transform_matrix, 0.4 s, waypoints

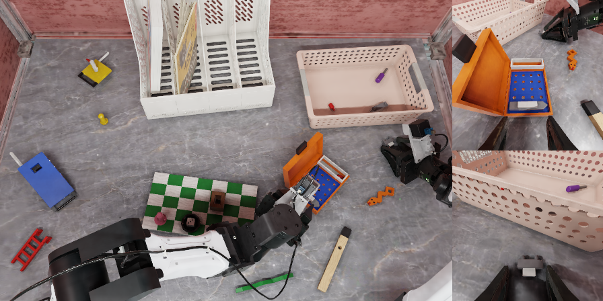R 412 -398 13, 75 44 -50, 51 -86 0, 42. L 256 -156 63, 62 -60 -51, -70 -72 0, 43. Camera 12 -6 847, 42 1 -91, 2 -100 -1
right matrix: 0.427 0.505 0.750 0.412 0.252 -0.863 0.437 -0.398 0.868 0.003 -0.496 0.013; gripper: 0.042
left matrix: 0.363 -0.696 0.619 0.256 -0.353 -0.718 -0.600 -0.156 0.862 -0.001 -0.507 0.063; gripper: 0.043

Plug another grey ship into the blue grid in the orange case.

right matrix: 0.434 0.505 0.746 0.411 0.253 -0.863 0.437 -0.401 0.865 -0.001 -0.503 0.011; gripper: 0.036
left matrix: 0.363 -0.696 0.619 0.256 -0.354 -0.718 -0.599 -0.156 0.862 -0.002 -0.507 0.063; gripper: 0.045
